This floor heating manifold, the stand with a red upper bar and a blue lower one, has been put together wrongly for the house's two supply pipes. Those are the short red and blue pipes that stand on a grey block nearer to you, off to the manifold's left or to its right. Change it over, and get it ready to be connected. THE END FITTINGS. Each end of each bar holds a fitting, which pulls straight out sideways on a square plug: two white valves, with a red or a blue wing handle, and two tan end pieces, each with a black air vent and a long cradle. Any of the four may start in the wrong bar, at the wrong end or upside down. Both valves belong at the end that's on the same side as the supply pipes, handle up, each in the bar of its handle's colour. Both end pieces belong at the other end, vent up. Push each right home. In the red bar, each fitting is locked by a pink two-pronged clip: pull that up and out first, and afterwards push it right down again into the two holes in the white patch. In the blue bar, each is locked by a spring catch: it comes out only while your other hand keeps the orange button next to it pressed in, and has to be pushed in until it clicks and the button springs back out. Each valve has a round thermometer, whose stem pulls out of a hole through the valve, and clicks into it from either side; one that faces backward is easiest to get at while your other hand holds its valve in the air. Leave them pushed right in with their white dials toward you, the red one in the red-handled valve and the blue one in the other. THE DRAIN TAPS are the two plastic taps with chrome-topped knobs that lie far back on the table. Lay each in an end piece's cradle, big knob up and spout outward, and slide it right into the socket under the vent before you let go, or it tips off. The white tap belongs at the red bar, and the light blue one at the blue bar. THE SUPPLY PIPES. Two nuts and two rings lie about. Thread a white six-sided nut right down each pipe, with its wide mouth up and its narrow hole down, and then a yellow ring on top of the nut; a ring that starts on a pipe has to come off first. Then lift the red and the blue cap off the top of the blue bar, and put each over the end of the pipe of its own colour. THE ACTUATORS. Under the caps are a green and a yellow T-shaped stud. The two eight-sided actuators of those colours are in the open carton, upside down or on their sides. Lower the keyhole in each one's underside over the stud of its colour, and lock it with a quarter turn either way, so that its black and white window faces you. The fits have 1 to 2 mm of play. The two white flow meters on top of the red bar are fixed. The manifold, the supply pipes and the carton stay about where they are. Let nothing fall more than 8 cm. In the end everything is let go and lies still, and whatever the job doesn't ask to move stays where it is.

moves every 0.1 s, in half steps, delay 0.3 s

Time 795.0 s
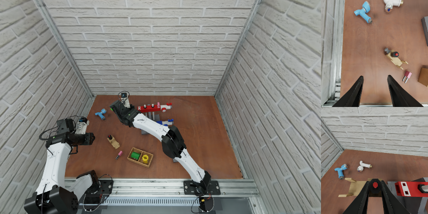C550 R442670396485549586599503515022 L391684345500587549600500499049

R502510503
R502508503
R501506502
hold
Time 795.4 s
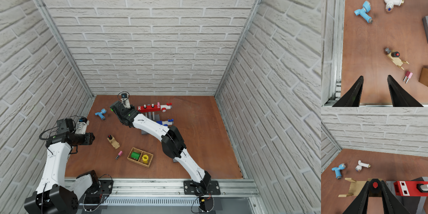C550 R443671396487549586599501515022 L391685345500587549600500499049

hold
hold
hold
hold
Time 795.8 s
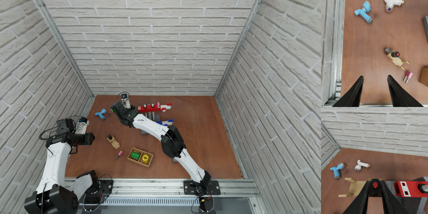C550 R443673397487550586599500514022 L391685345500587549600500499049

R500496500
R500494500
R500494500
R500494500
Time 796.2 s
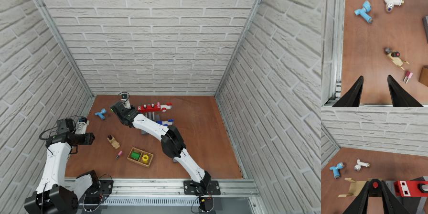C550 R444673397488550586599500514022 L391684345500587549600500499049

R500496500
R505496501
R513496502
R519498500
R523496500500502500490
R517476497
R508452498506500510490
R506450494506500510490
R506452494506500510490
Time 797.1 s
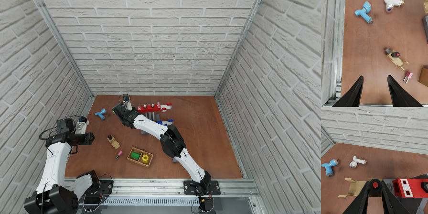C550 R446679397491553584599496513022 L391684345500587549600500499049

R506450494506498510490
R506452494506498510490
R502454496506500510490
R499466498504500507490
R498486501
